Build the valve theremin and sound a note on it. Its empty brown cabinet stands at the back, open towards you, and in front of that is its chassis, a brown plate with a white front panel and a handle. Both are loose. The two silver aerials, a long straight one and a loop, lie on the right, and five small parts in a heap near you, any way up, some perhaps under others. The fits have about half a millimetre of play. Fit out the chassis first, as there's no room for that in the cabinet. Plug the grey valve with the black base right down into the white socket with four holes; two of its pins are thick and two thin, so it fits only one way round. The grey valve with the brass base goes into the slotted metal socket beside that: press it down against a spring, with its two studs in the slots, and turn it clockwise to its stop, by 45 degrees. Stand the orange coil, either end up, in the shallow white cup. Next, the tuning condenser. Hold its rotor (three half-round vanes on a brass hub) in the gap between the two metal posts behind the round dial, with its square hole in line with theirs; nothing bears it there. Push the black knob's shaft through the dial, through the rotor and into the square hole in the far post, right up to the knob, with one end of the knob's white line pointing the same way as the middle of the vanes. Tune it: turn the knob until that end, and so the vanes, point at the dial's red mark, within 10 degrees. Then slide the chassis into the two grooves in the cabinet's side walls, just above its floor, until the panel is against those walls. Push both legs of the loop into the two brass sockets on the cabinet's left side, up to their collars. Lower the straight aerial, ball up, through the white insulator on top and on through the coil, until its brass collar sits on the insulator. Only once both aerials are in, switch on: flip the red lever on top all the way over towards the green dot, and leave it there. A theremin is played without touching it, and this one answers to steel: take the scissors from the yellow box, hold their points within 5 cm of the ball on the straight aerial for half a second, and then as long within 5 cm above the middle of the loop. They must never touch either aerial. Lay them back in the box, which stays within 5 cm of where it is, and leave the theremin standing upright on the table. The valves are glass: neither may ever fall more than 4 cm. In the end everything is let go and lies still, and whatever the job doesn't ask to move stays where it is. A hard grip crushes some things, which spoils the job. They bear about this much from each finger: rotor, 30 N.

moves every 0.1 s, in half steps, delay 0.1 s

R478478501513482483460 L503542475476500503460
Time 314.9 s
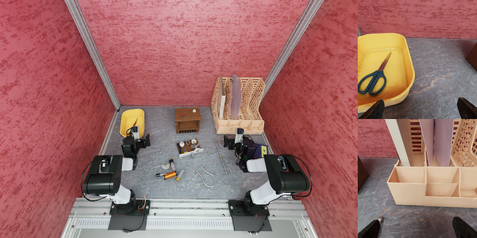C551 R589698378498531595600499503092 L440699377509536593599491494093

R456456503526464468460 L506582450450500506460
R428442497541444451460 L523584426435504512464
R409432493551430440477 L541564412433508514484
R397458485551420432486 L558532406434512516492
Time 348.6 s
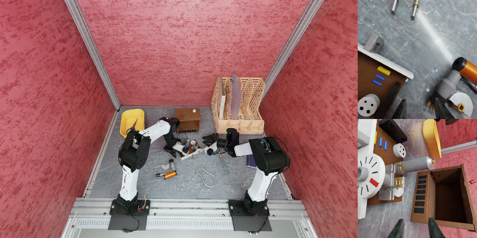C551 R542703375414529541486408536030 L498707350525592471440491421037

L485456499577568566500
L493460497574566562500
L500466488570566561500
L510474481562562550500
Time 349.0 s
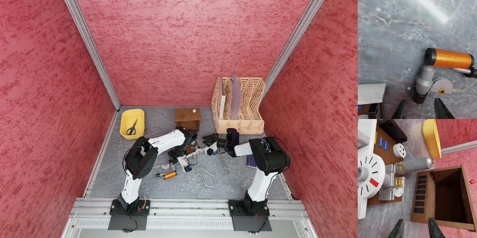C551 R542703375414529541486408536030 L497707339478597492417477449037

L520484477553558540500
L524490489542542524500
L526494499533528511500
L528486517528512496500
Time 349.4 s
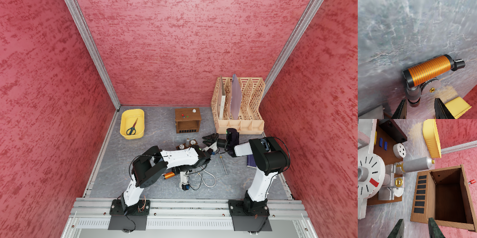C551 R542703375414529541486408536030 L499709328454587517413458475037

L528480527524504487500
L529478531521500483500
L530478528519498482500
L530480526519498482500
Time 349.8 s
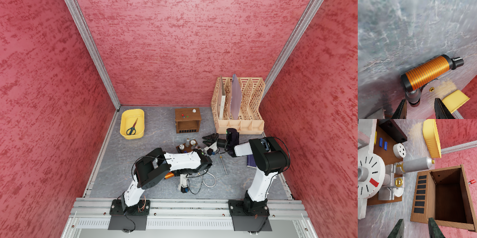C551 R542703375414529541486408536030 L498709327450584522414455477037

L532480526518498480500
L532480524516500480500
L531480520514500481500
L526480515511500483500
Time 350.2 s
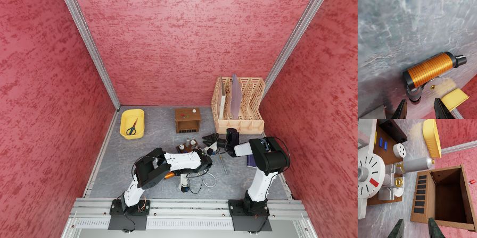C551 R542703375414529541486408536030 L499709329451584525413457475037

L519482510507500486500
L509490504503500493500
hold
hold
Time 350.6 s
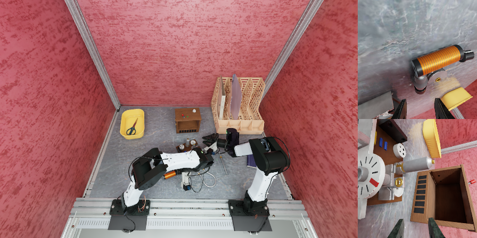C551 R542703375414529541486408536030 L502706331457586529410465473037

L500504498
L500504498
hold
L500504498
L498504498
L498504498
L498504498
L498504498
L503512504500502498500
L508522511501502494500
L497538513
L481550514498502500500
L464556514495500505500
